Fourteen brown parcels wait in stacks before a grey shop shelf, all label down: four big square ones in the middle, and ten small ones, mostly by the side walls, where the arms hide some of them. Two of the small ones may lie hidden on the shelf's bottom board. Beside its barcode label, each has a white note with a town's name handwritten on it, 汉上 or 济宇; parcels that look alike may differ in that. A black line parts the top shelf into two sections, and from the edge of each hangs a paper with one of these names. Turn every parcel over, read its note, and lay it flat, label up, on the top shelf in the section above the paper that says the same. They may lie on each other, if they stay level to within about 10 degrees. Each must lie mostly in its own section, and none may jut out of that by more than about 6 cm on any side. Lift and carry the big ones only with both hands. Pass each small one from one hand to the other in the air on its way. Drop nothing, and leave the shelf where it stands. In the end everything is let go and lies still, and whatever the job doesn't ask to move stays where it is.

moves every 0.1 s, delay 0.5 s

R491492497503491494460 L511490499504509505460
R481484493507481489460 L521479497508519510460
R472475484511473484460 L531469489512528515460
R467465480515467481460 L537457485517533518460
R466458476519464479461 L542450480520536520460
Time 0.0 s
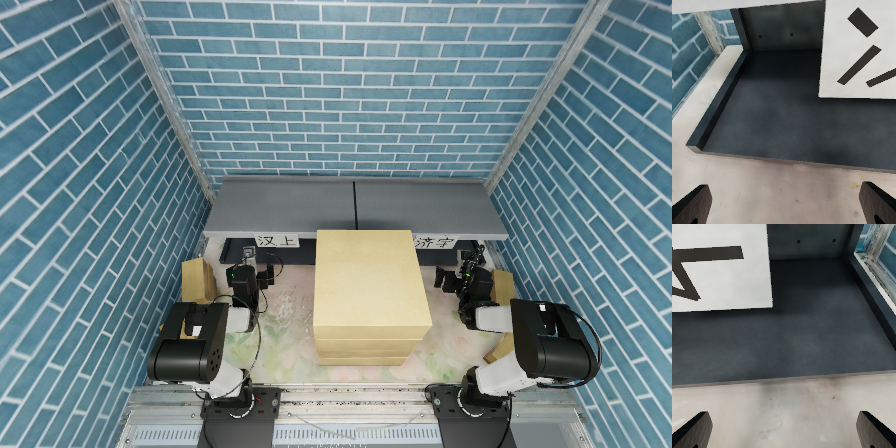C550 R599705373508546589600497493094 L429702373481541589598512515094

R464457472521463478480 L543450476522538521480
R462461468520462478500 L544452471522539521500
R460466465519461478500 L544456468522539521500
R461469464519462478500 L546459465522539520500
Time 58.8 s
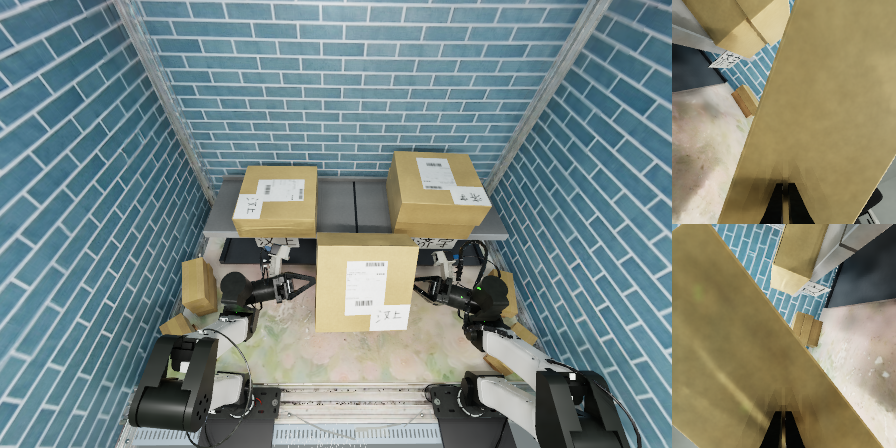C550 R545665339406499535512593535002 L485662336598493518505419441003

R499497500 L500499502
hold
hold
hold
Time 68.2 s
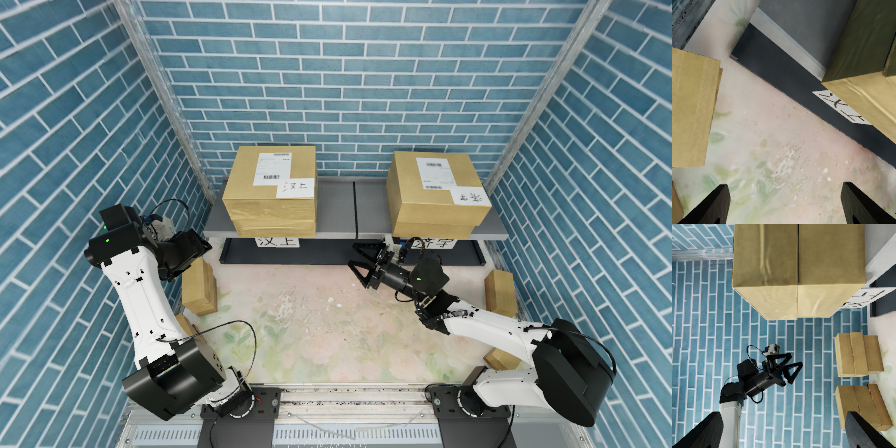C550 R512650345413492548496599509079 L410654342515584553578458546086

R513515491504500495500 L485531438480490514500
R503516498499499495500 L489530454483493513500
R497516503496498495500 L495533473486498507500
R496517505495498495500 L498534484488499502500
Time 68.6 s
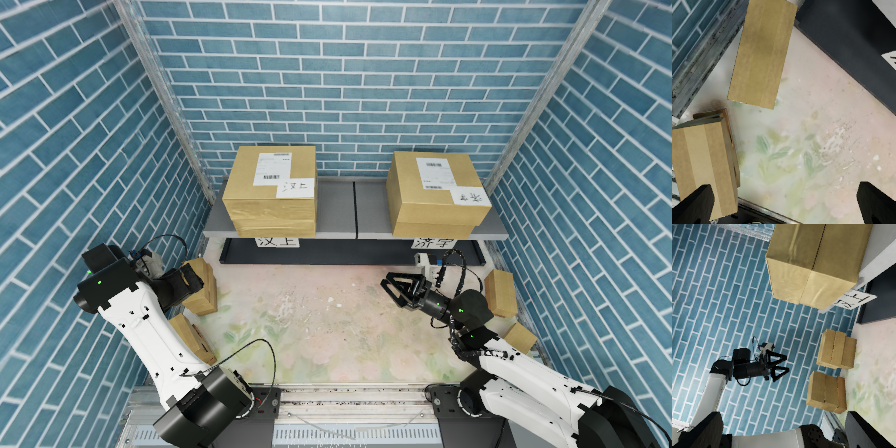C550 R529652332412485546502594534079 L405660322500591543580475555091

R497516505495499495500 L497524490491499500500
R497514505495499496500 L496513493493499500500
R498511504496499497500 L496505495495499501500
R499507503497500498500 L497504494495499500500
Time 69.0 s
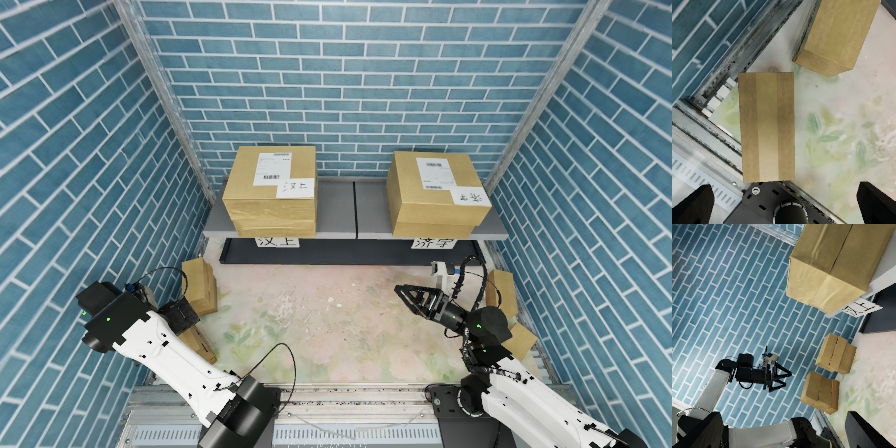C550 R535651327413480545502589545079 L402669305484594529576493565091

R499503501 L499505494495499499500
L500505494495499499500
R500497499 L500504494495499499500
R500497500 L501503495496499499500
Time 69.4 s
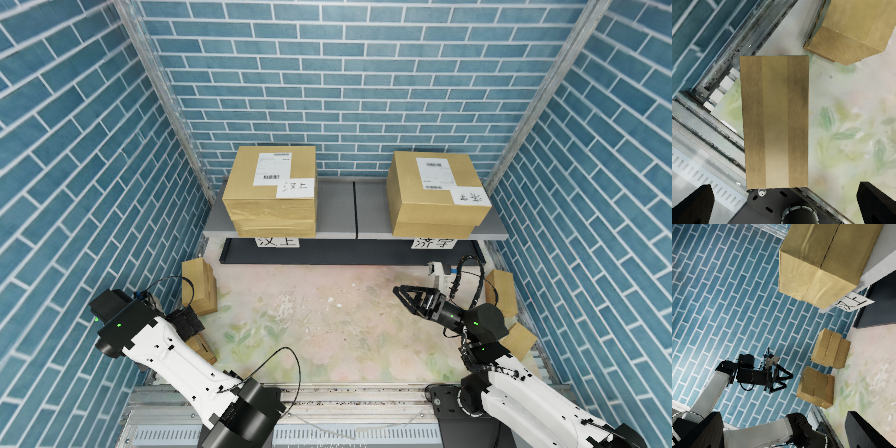C550 R535654328412484544505591542079 L402676303483595525576497565091

R500497500 L502503496498499498500
R500497500 L503502498
R500498501 L503501498
R500498501 L502501499
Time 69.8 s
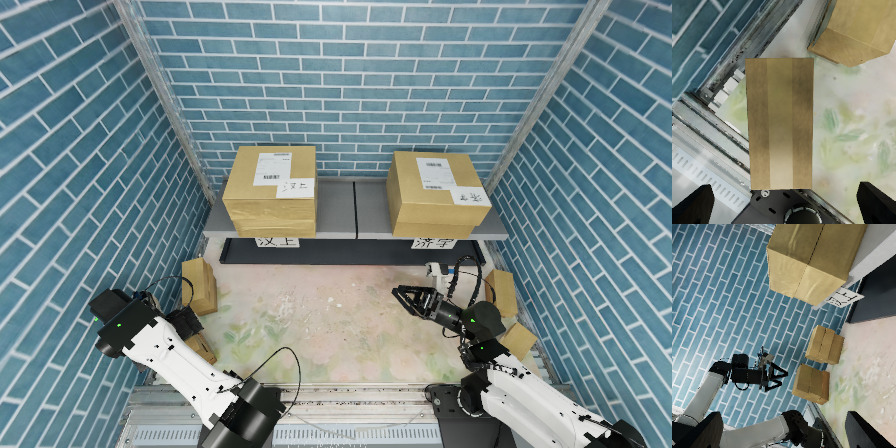C550 R534657329411487545506592539079 L401676303481595523576499565091

R500498501
R500498501
R500498501
hold
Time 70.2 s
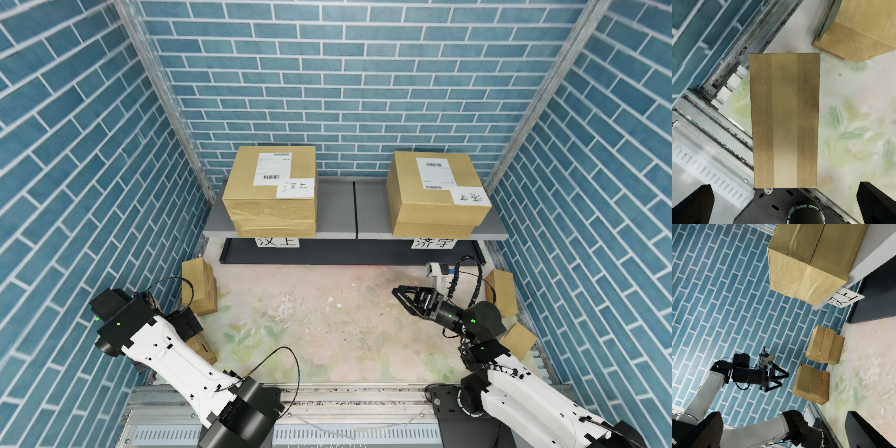C550 R534656329411487545506592539079 L401676302482596521576500565091

hold
R500494504503501501500 L491508507502500504500
R499489507504503502500 L481517513504500507500
R491490507503501501513 L479532515503499507500
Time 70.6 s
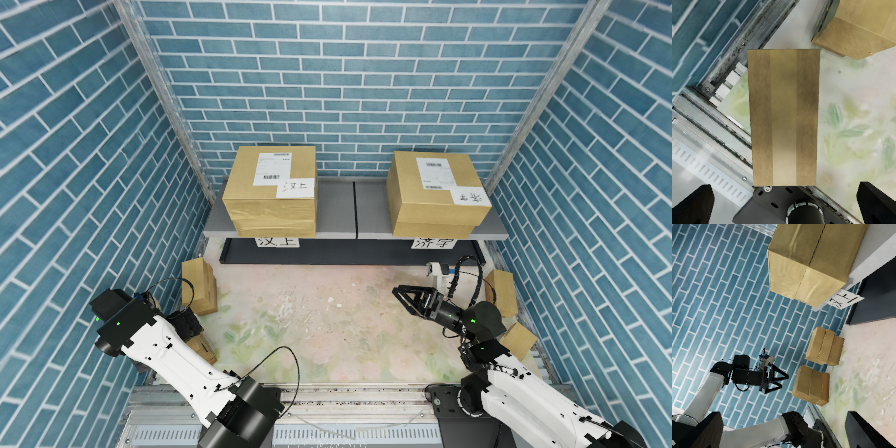C550 R535656329412487545507592539079 L402676302483596521576500565091

R484491505502499501513 L479539517503500506500
R487493502502498501507 L487537512502501503500
R494493502 L492530508500500501500
R500492501503501501500 L493514507
R500491500503500501500 L492503507502500504500
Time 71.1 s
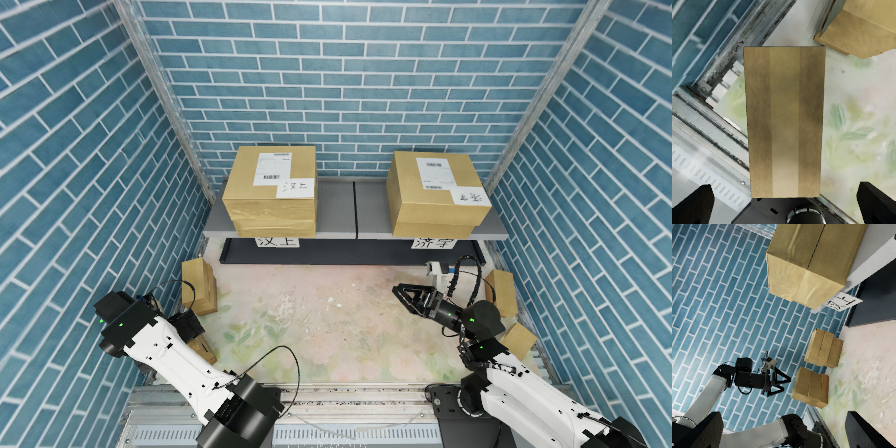C550 R534656330412487546507592539082 L401682302483597520575499566091

R500492500503500501500 L492498506502500504460
R500493499 L493498504502500504460
R500495499 L495498503501500503460
R500496499 L495498503501500503460
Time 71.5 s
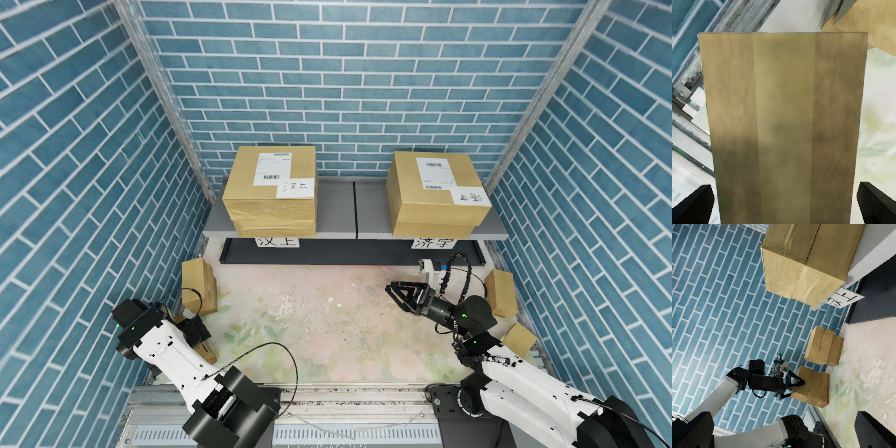C550 R530657331412488545507592538092 L400695304487597518576498565091

R500496499 L496498503501500503460
R500497499 L496498503501500502460
L497499502
L497499501
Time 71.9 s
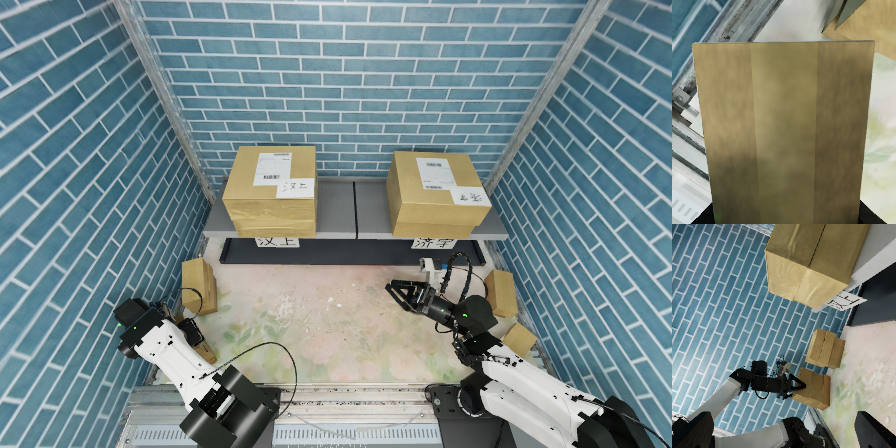C550 R531656332412487545507592539092 L400695305485597519576498565060

hold
hold
L504488500500504499490
L506476501501507498490
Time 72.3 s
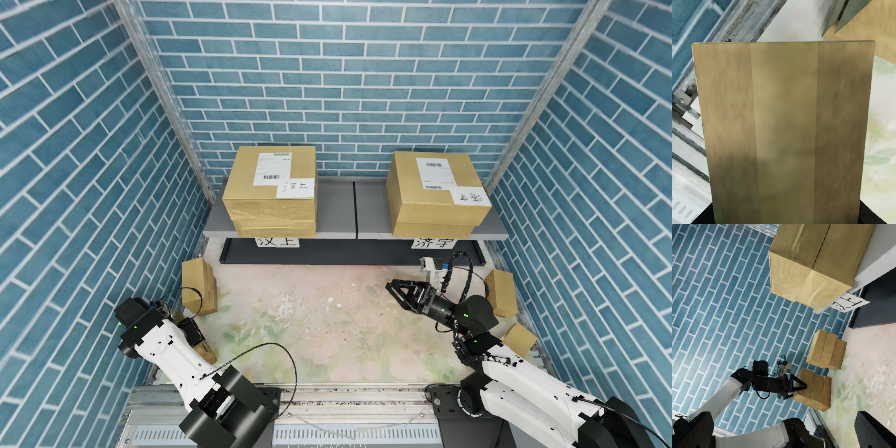C550 R531655332412486545506591540092 L399695305484597520576499565060

L503464506507515507490
L499458511513521517490
L508461515518526523490
L514462519521529527490
L521467525522530528490
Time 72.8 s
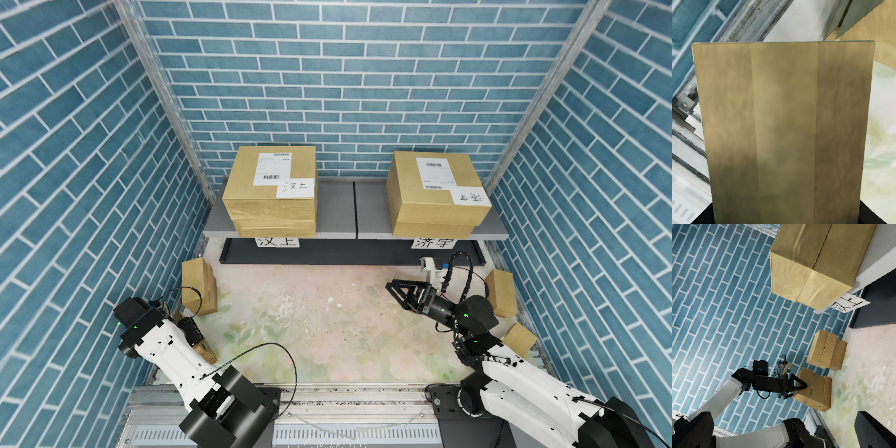C550 R531655332412486545506591540092 L399694306483597520576500565060

L524470529522531528490
L527468534523531528490
L528465537523531529490
L530462537525532530490
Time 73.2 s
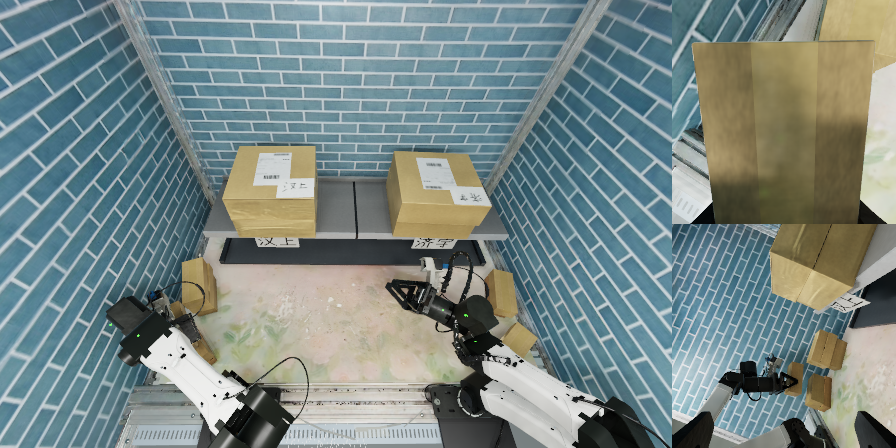C550 R531655332412486545506591540092 L399683308471589535585507551060

L531459536526531531490
L532457535528530531490
L536454535529531531490
L537451532531529531490
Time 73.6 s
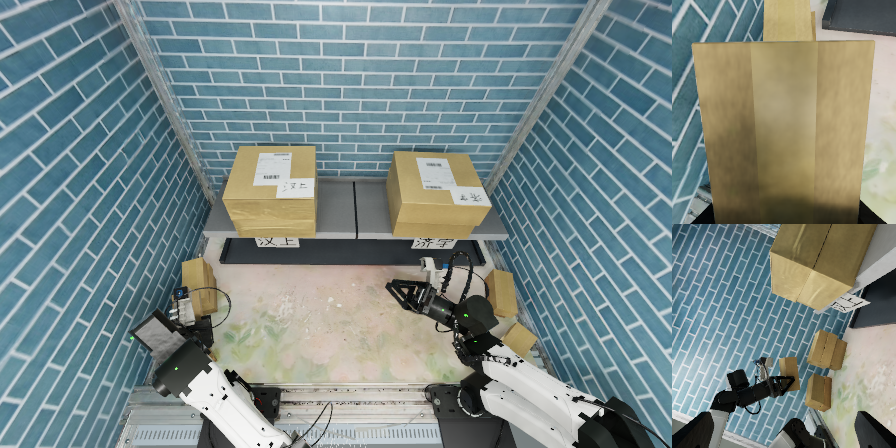C550 R531655332412486545506591540092 L407676313463570561593524529060

L539448529534528531490
L544444526536528531490
L548441522539528530490
L554439517541528530490
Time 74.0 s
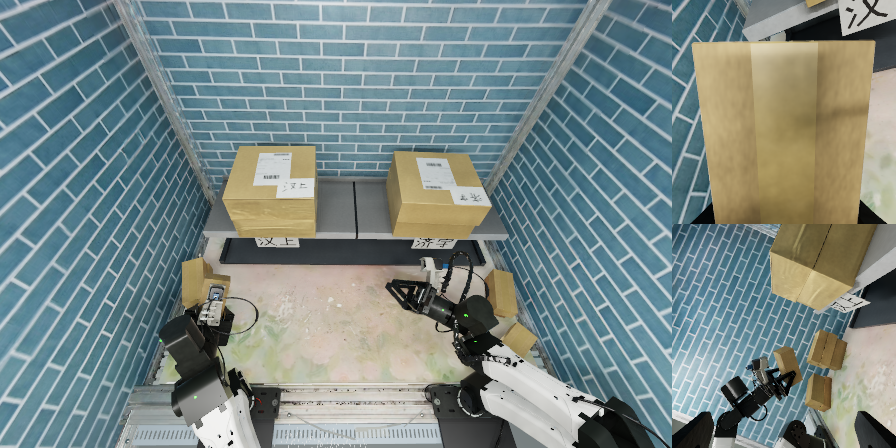C550 R531655332412486545506591540092 L420671323476545586590543503060

L557438513544528529490
L560440508544527528490
L561442505545526527490
L565445500546527526490
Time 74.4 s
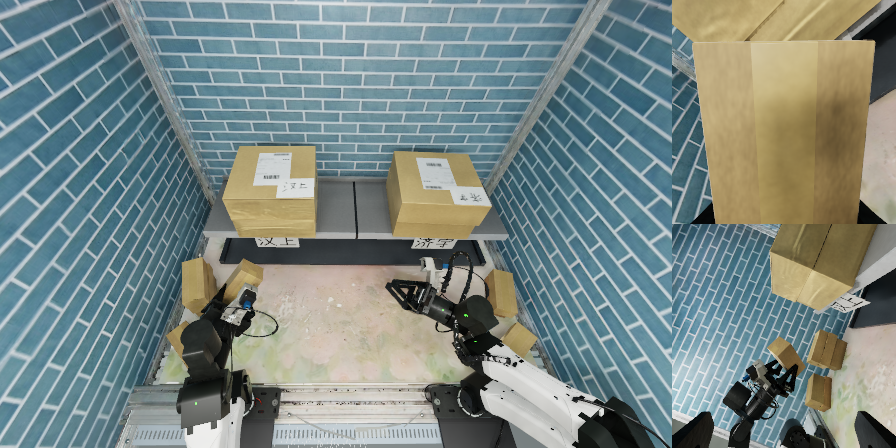C550 R531655332412486545506591540092 L435665333503520598574565485060

L566446496547527524490
L568451493547528523490
L569453490548529522490
L569457491547529520490
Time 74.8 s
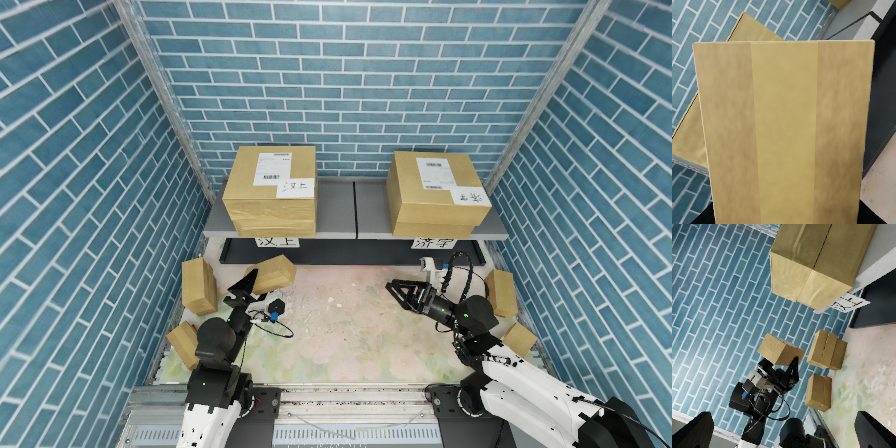C550 R531655332412486545506591540092 L454659339533497594549586485060

L569456492548529517490
L564457495545527513490
L558462496541526510490
L544469499532519506490
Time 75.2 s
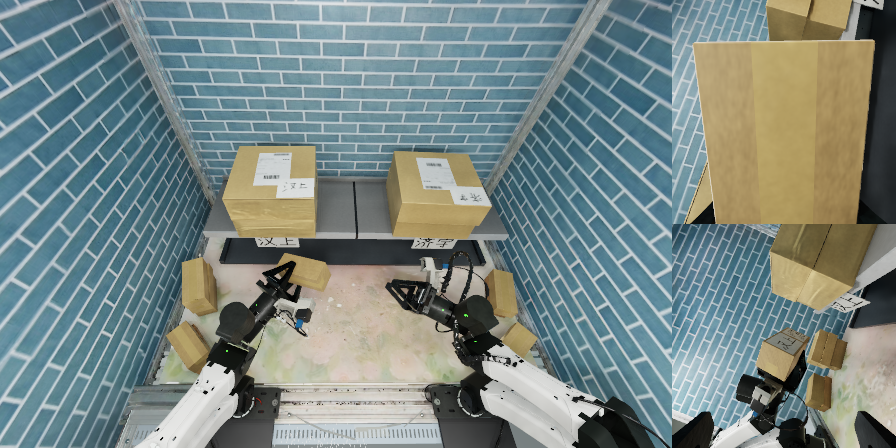C550 R531655332412486545506591540092 L476658343563489577522597496060

L534476502523514503490
L520481499516509500490
L510482497512505499490
L504482495509503498490
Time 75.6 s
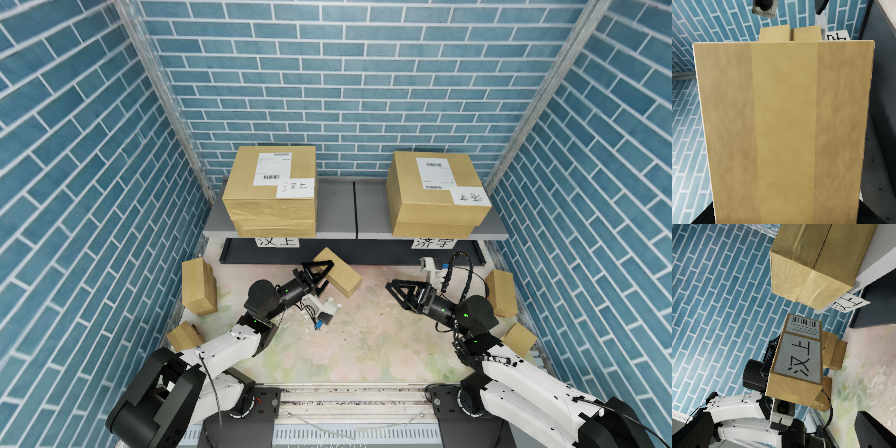C550 R531655331412486545506591540092 L499657345586487550503598519060

L503482496508503497490
L502481496508503497490
L502482496508502497490
L501485498506501497490
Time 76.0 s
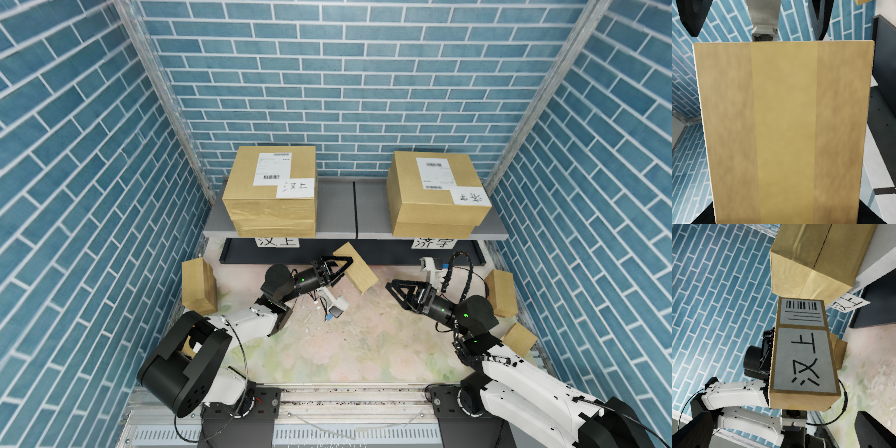C550 R531655331412486545506591540092 L509655347592486536501594533060

L501490498504501498490
L501494499
L500498500
hold
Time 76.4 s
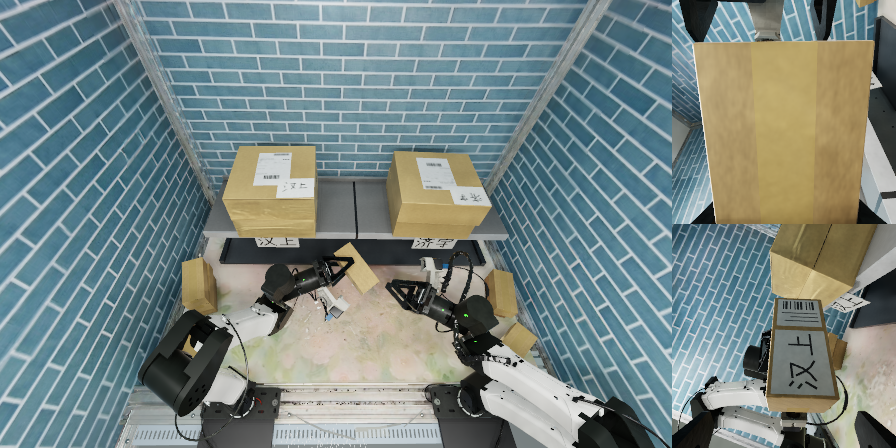C550 R531655331412486545506591540092 L509654346593484534502593536060

hold
L500502501
L500502501
L500502501
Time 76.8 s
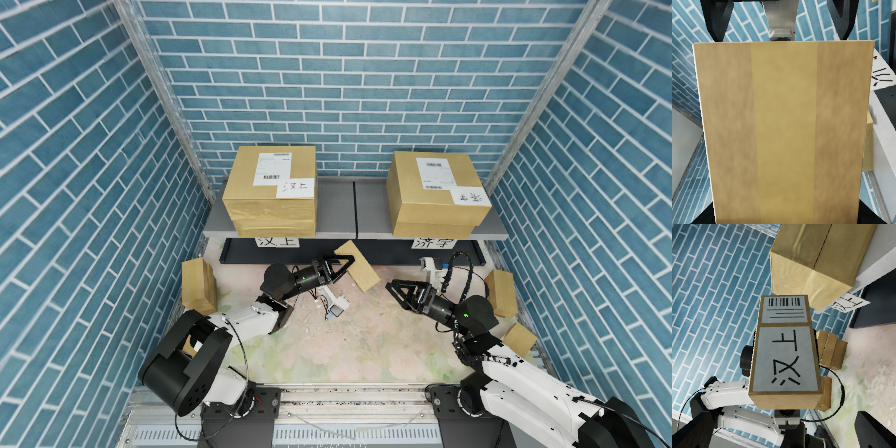C550 R531655331412486545506591540092 L510650346593481532505591541060

L500502501
L500502501
L500502501
L500502501
R494494506503505502500 L500502501
R488487512506509504500 L500502501
R475488517505508503500 L500502501
R468486522504507503500 L500502501
R470487520503505502500 L500502501
R475489516502503501500
R489491511503503502500
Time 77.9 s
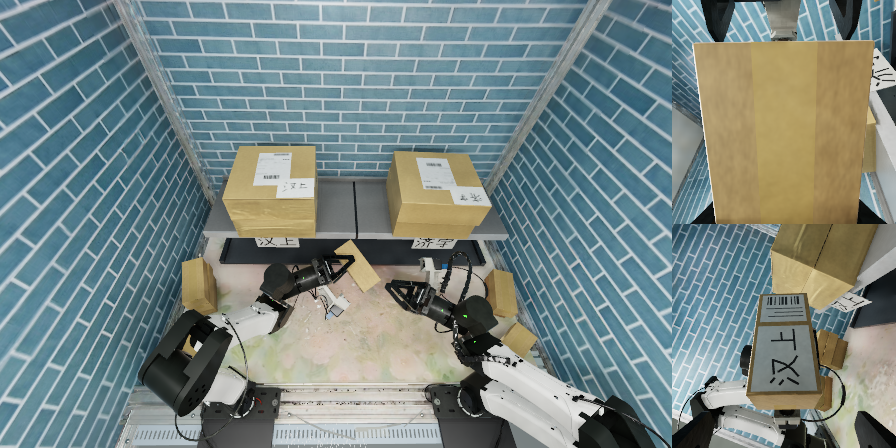C550 R529655331412486545506591540092 L510650346593480532505591541060

R496492508503503502500
R501494506503503501500
R501494505502503501500
R501494504502502501460
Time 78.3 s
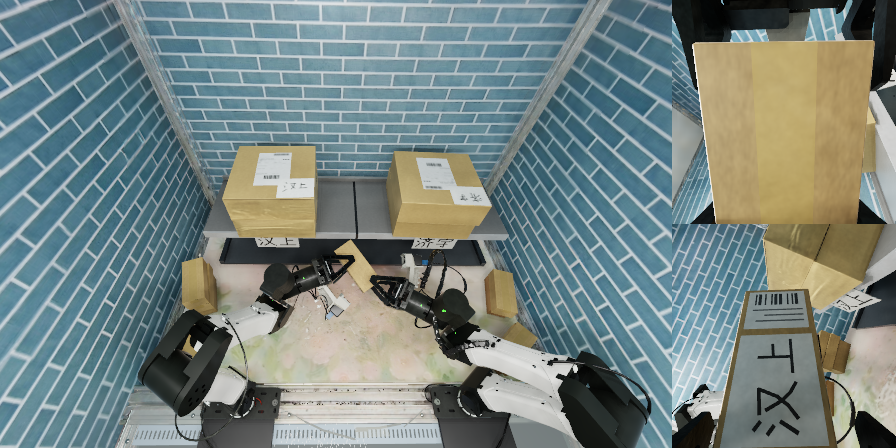C550 R518655335412487545507592539092 L510650346593480532505591541060

R501494504502502501460
R501495504502502501460
R501496504502502501460
R501496503502502501460
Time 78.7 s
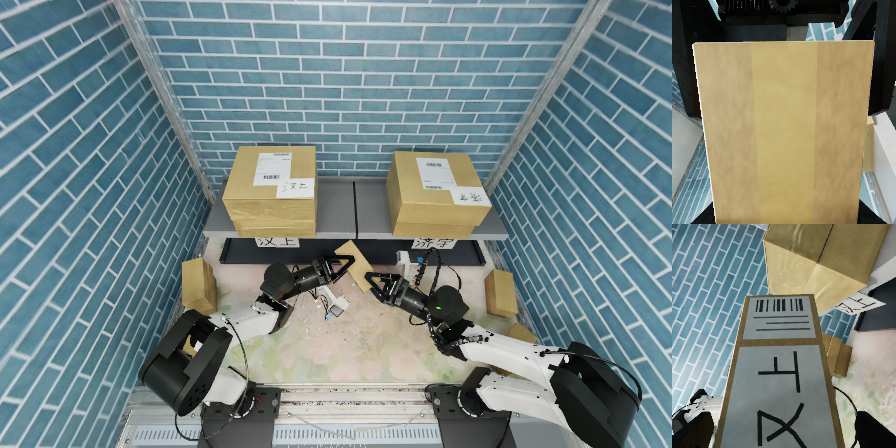C550 R516654336412486546506591540092 L510650346593481532505591541060

R500496503502502501460
R501496503
R501496503
R501496502
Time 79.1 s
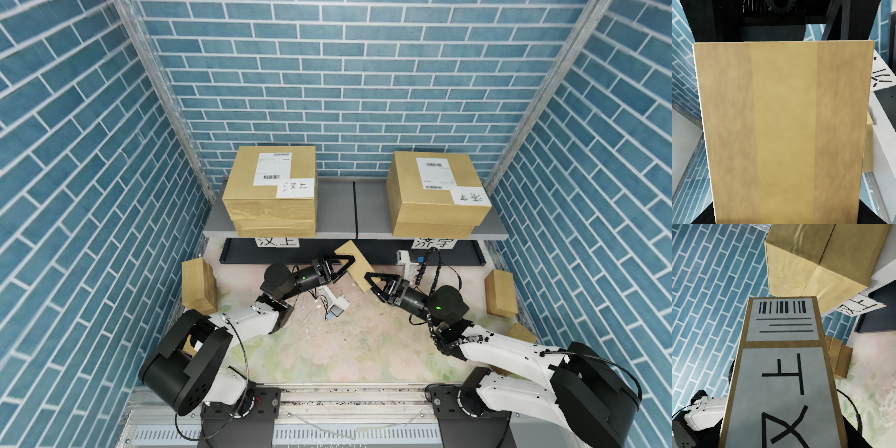C550 R516654336412486546506591540060 L510650346593481532505591541060

R501496502
R501496502 L501500499500500500533
R501497502 L501500499500500500533
R501497501 L500500499500500500528
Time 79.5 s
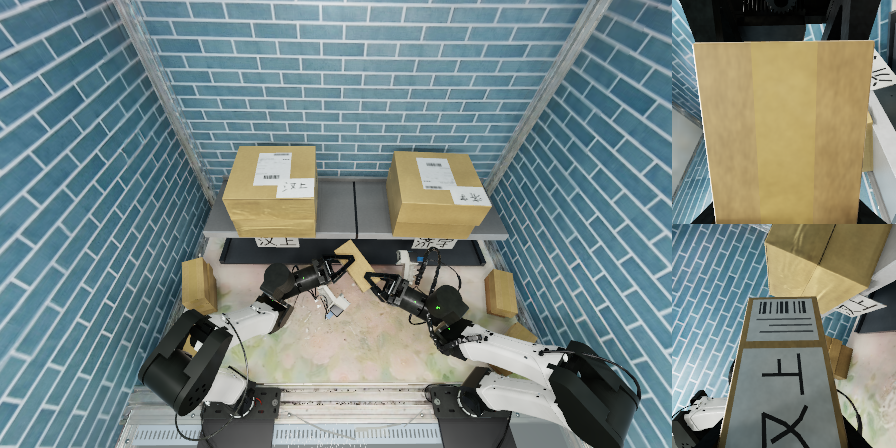C550 R515654336412486546506591540060 L510650346593481532505591541060

R499501496
R498504494498496499490
R498504494498496499490
R498504494498496499490
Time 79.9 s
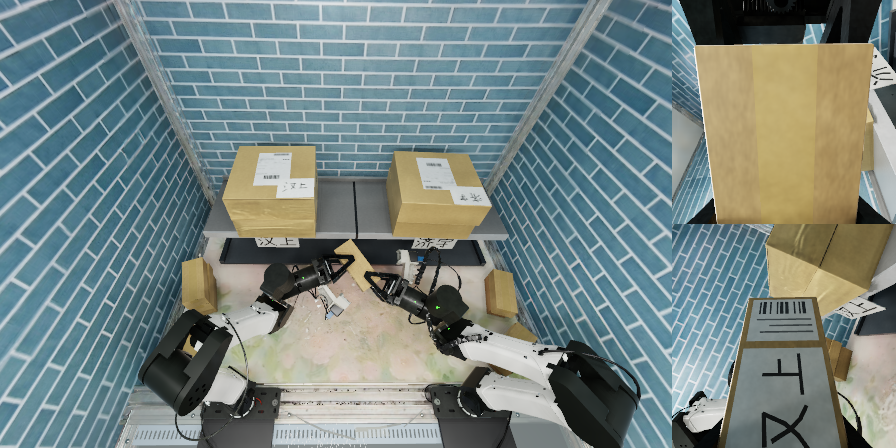C550 R516653337413485548507591542060 L510650346593481532505591541077

R499504495498497499490
R499504496497497499490
R500505498497498499490 L489503496498501500500
R500504499 L479505491496502499500
R510517501497504494490 L462513490488496497500
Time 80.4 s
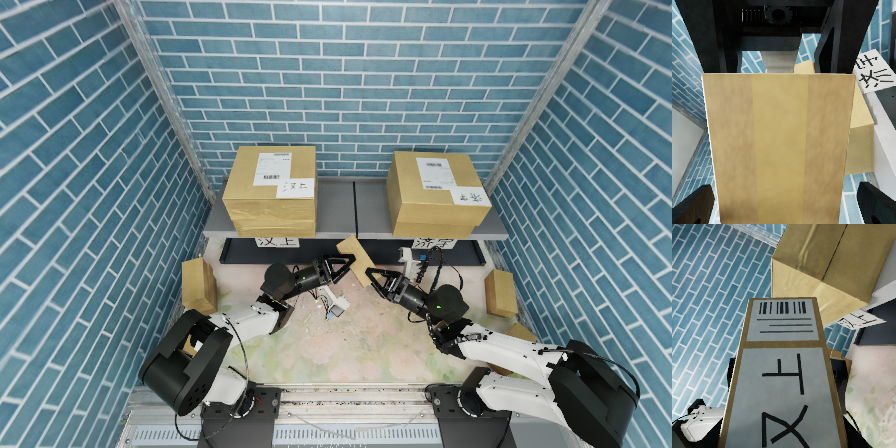C550 R516652338415483550507590543060 L510650346593481532505591541091

R519529502496508489490 L453517490481491495500
R513531512498513479490 L448519491473485490500
R502530524500518470490 L447522495466480487500
R493521543503522463490 L446526500462477484500
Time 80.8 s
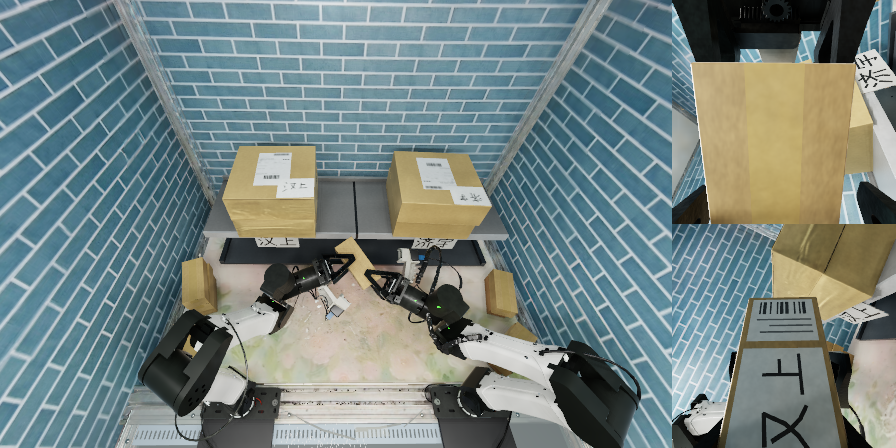C550 R516652337413484547506590542060 L509651346592481533505592539091

R491511554505524459490 L444529504460476483500
R495510565506525457490 L442531508459475481500
R500514570505526455490 L441534509459475480500
R503517571504526453490 L442535508460475479500
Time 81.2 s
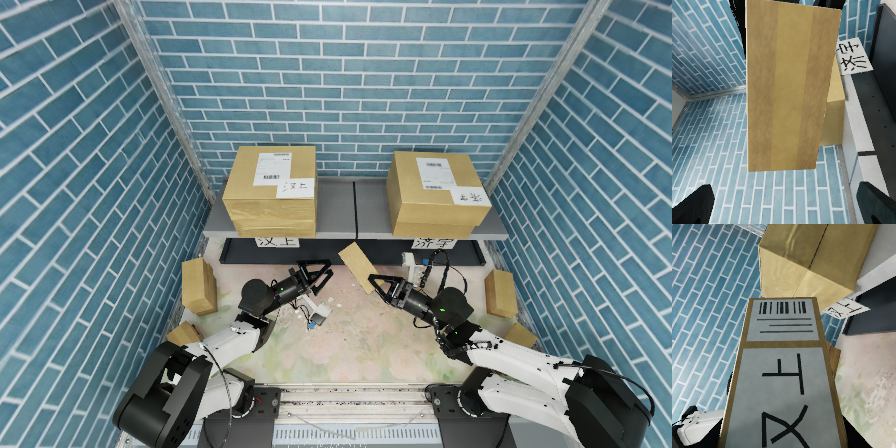C550 R518656337414493551517590540060 L493655342587482547507597525091

R504516571503526453490 L442537507460475478500
R502513570503525453490 L444538505461476477500
R501512567503524453490 L445530503464476476500
R500513560503523454490 L447521499468476476500
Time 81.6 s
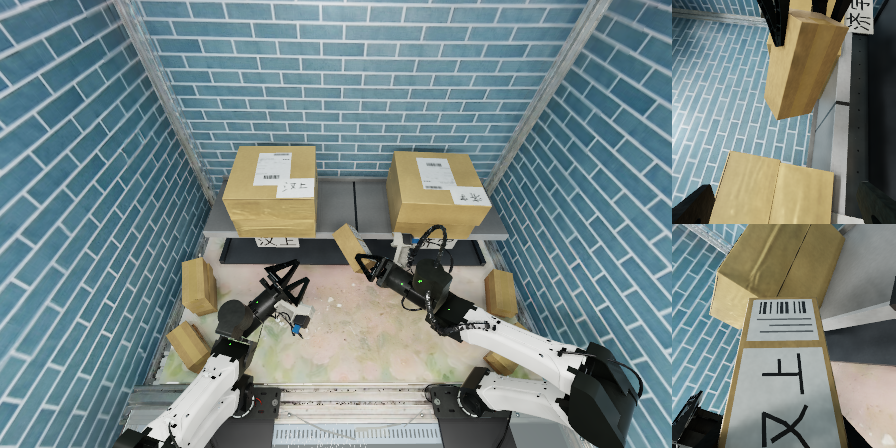C550 R514654353428516568552577537060 L475656341568484571522598501091

R500514553502523454490 L448517496470475476500
R496511540503520462490 L449516494471475476500
R491507530504518469490 L450517492471475477500
R496515515502513479490 L451518491471474476500
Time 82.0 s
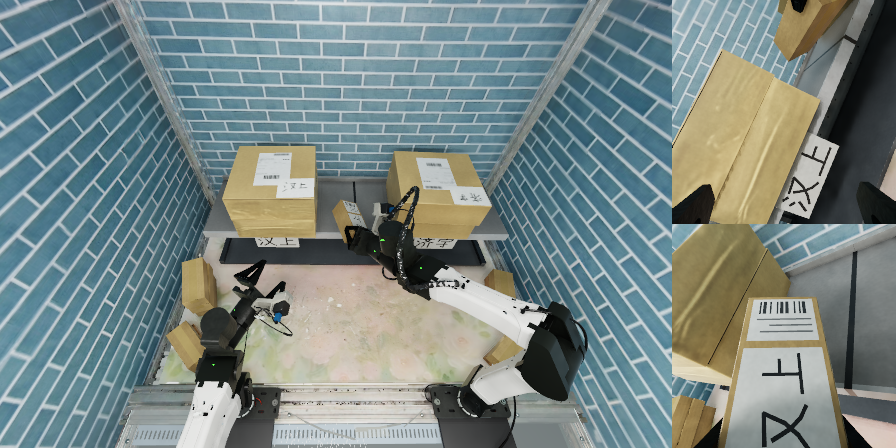C550 R510653376456536582585548524060 L455662343542497591545587481091

R500522506501508486490 L452520490471474476500
R507522501499506490490 L453519488471474476500
R508517502499505492490 L454518486472473476500
R506514502500504494490 L457517485472473475500
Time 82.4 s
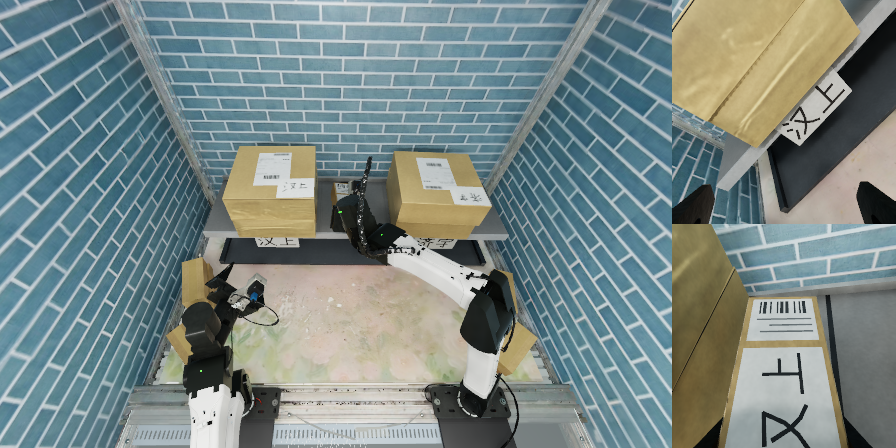C550 R504653394486542589599514509060 L436664343515516598569569478091

R505514502499504494490 L460516484473473475500
R505514502499504494490 L464516483473472475500
R505514502499503494490 L467515482473472475500
R504513501499503495490 L474514484474472475500
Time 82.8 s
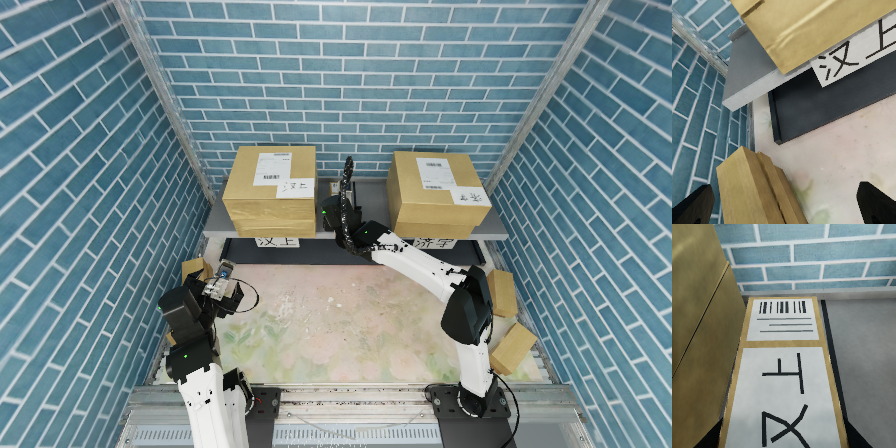C550 R502656396494542591600504504060 L418667341491542590588546487091

R503510501499502496490 L478512486474473475500
R502507500499501497490 L484508498481479480500
R501505499 L487506508486484485500
R500502499 L497516508491491490500
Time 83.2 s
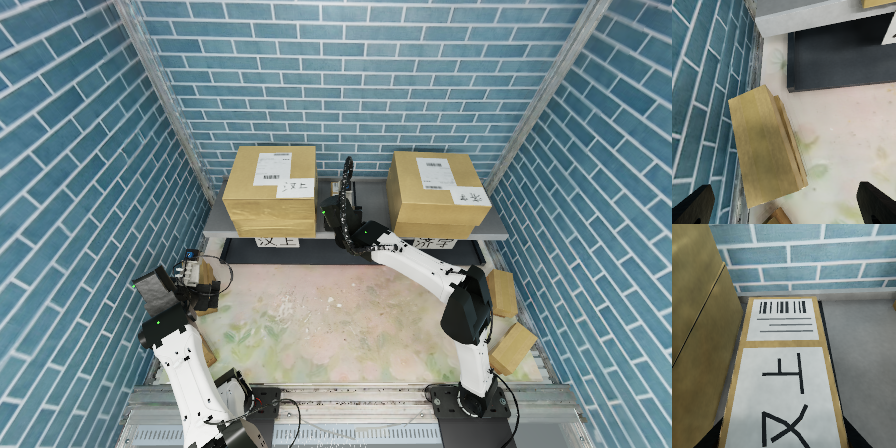C550 R502656396496542591600503503060 L403671338480569570597522506091

L503524506493497493500
L507520502496500495500
L505514501497501496500
L504508501499502498500
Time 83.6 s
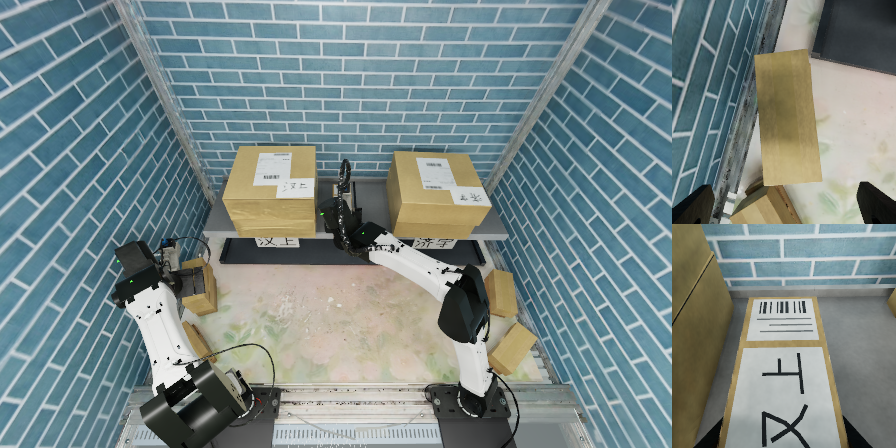C550 R503658397500542591600499500060 L394673339481586548596506528091

L504506501
L504505501499502498500
L504505501499502498500
L504505501499502498500
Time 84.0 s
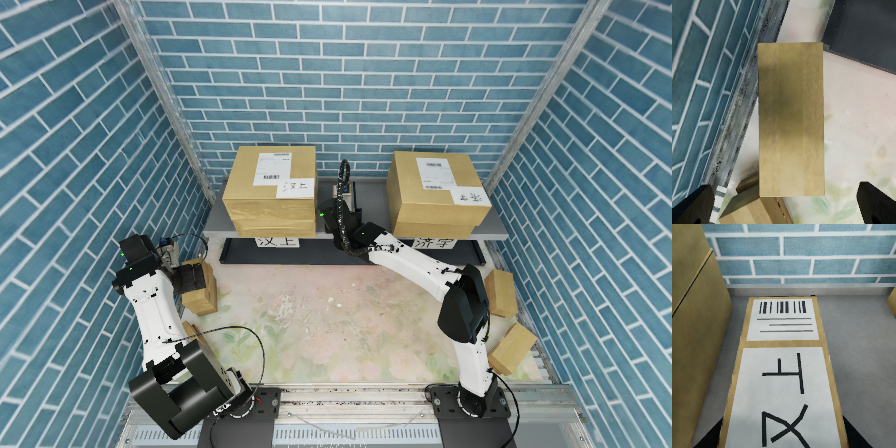C550 R503659397500543590600498500060 L393677340484590541594501533091

L504504500
L503503500
L502502500
L502501500
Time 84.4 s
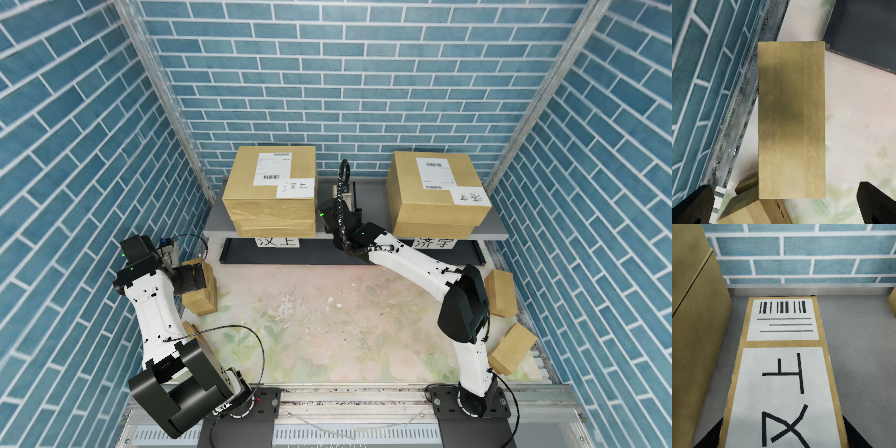C550 R503659397500543590600498500060 L393678340484590541594501534091

hold
hold
hold
hold
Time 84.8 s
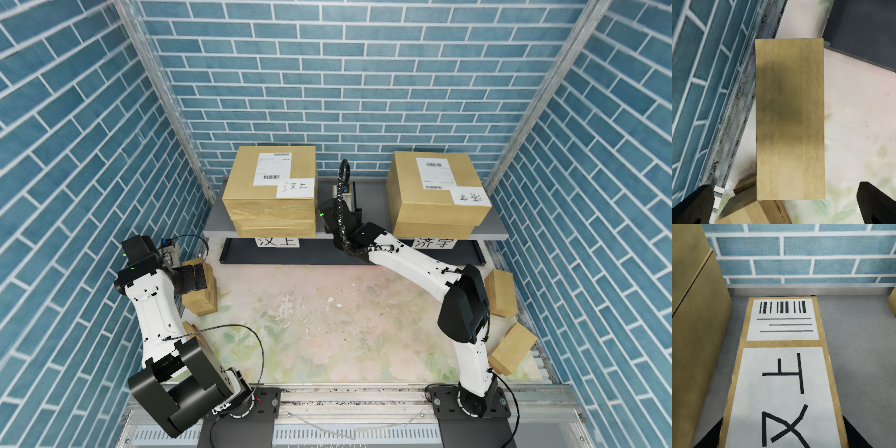C550 R503659397500543590600498500060 L393678340485590540594501533091

R498506500502500502490 L496507508502499501500
R497512501504501504490 L491513517506498503500
R497517500503501503490 L490527521505498503500
R498511500503501503490 L489535523504498502500
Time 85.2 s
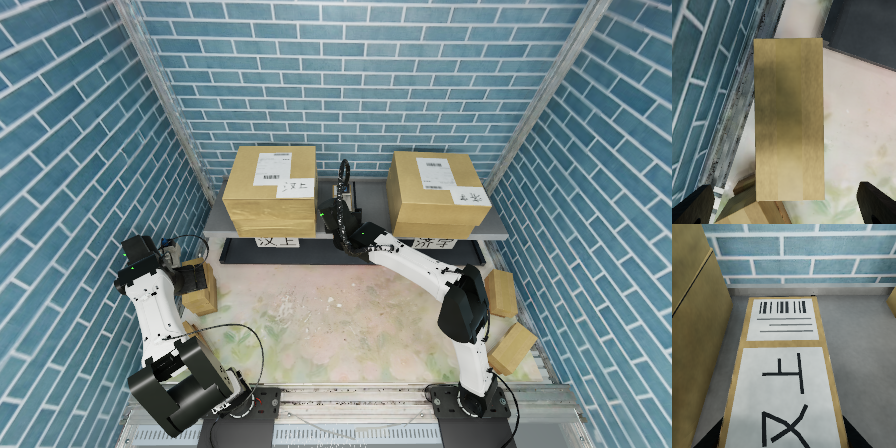C550 R503659397500543590600498500060 L394679341485590540595501533091

R499503500503501503490 L492533518502498501500
R501505499 L494528512500498500500
R501505498 L494512508501498501500
R502505498 L493502507502498502500
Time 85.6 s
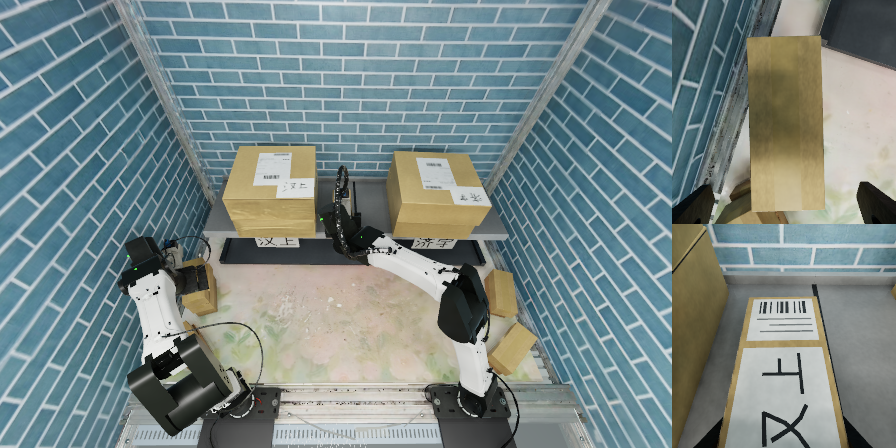C550 R503665396501544590600497501060 L394683342486590541595500532091

R502506498497499499518 L493497505503497503500
R502506497497499499518 L494497504503497502500
R502506497497499499516 L495497503502497502500
R501504498 L496497503502497502500
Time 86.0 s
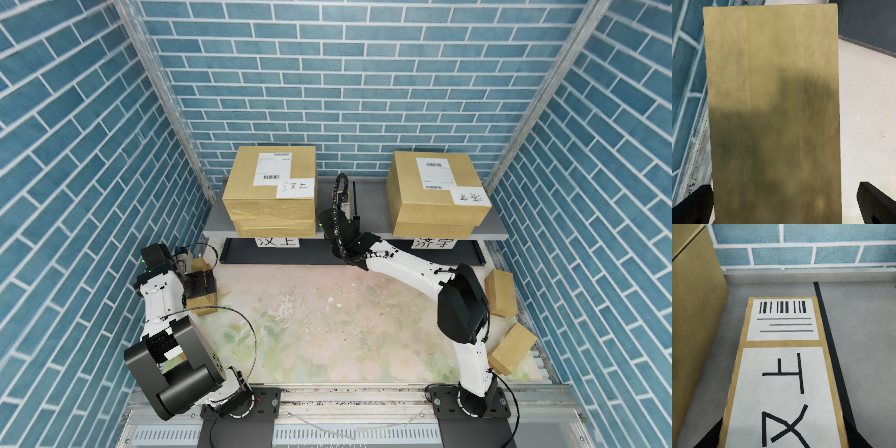C550 R503666396501540592600499499060 L394695345489592538595498531091

L496497502501498502500
L497498501
R501497500 L498498500500499501460
R501497501 L498498500500499501460
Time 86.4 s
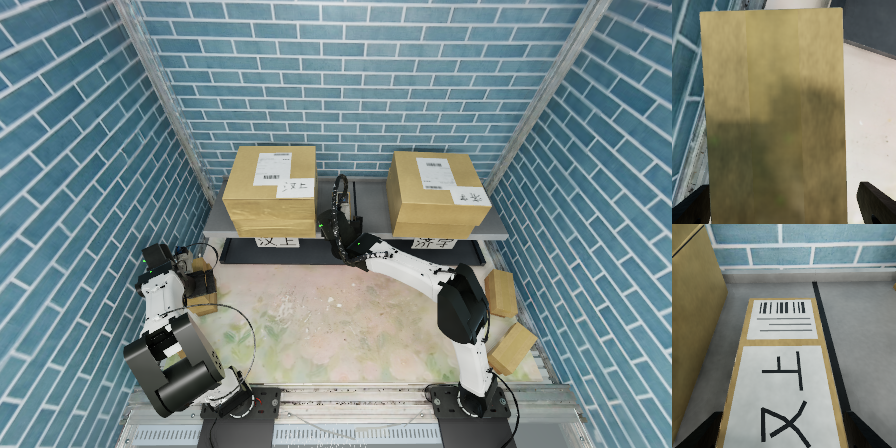C550 R503667396501540591600498499076 L393696346489591539595499531091

R501496501 L499499500500500501460
R501496501 L500499500500500500460
R501496501 L500499500500500500460
R500496500 L499499500500500500460
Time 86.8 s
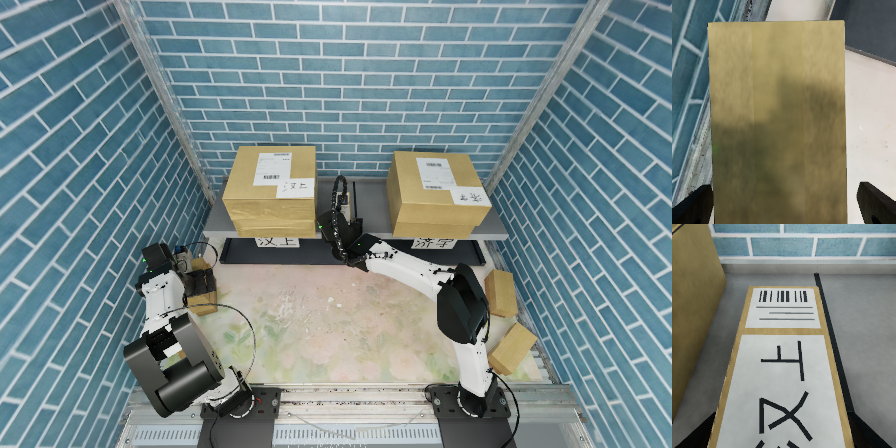C550 R503669396501543591600497500076 L393695347488591540595499532082

R502495488499501502500
R503494475497501502500
R499489458493498508500
R493482445490494515500
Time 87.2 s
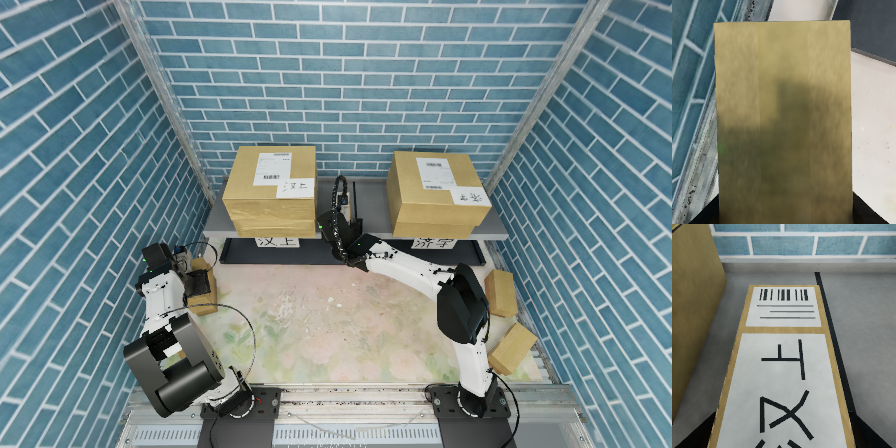C550 R503669395501543590600498500076 L393695347487591540595499533061

R496479441485491526518 L502486502501504500490
R502481442479490534518 L504474505502507500490
R511486446475490537509 L505463509510516506490
R514489448473490538500 L507459512518523511490
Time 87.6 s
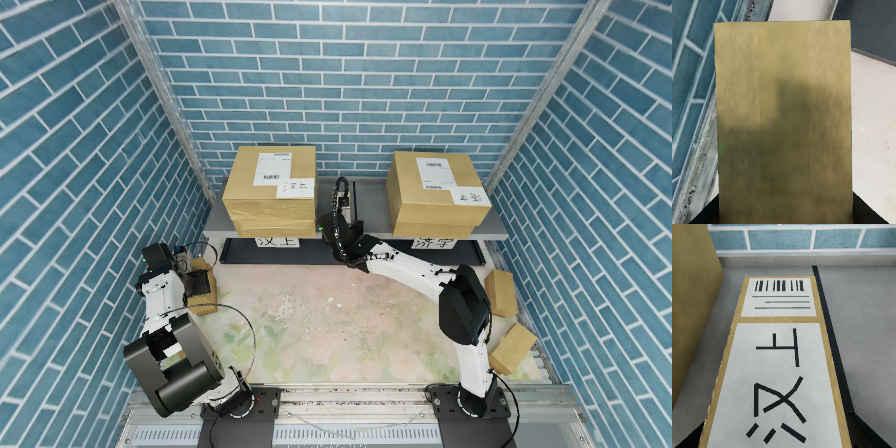C550 R503669392501545589600499500076 L393695347487591540595499533061

R519493450472490538500 L522463508523530513490
R520495449471489537500 L532467506526534514490
R519494448471488537500 L546472504527536514490
R518491447471487537500 L553473506528536514490
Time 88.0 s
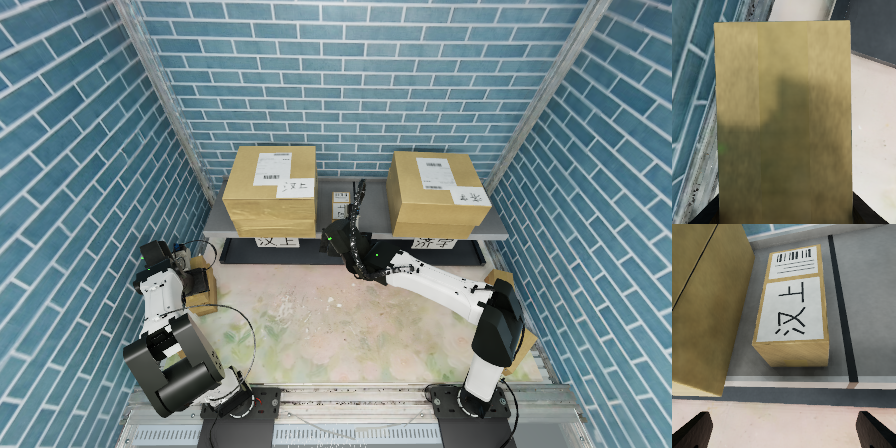C550 R502661374480554582597524507093 L392692347487590541595500530061

R519490446471486538500 L561472508529537514490
R520488446472486538500 L566471510530537514490
R520485447472485538500 L570470511530538514490
R519481449474484539500 L571470511531537514490
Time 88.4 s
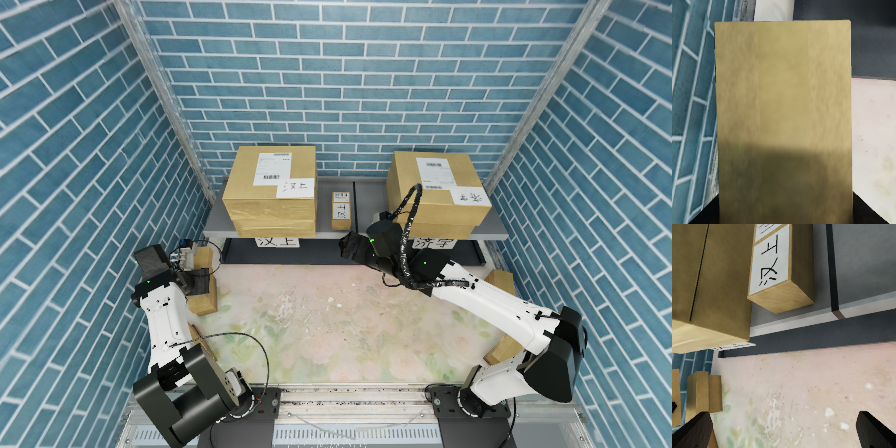C550 R513657357450559563577564501093 L401682347492578562600509503061

R522480456476485538500 L572469512531536514490
R525481461477485536500 L571469511532535514490
R524484479483491530500 L573468510533535513490
R521488493488496524500 L573466508534535513490
